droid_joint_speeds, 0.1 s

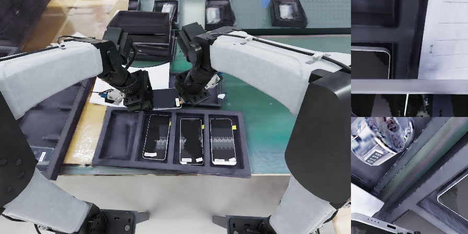R joints 28 113 90 -53 -11 84, 364 0 96, 11 28 -95, -80 -54 -25, 11. L joints -8 103 74 -47 20 -107, 367 116 94, 18 -38 -91, 98 12 14, 76. Camera 50 2 551, 48 4 -88, 4 -100 -3

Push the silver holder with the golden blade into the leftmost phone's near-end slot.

[0.00, 0.00, -0.02, 0.00, 0.00, 0.00, 1.00, 0.00, 0.00, 0.00, 0.00, 0.00, 0.00, 0.35]
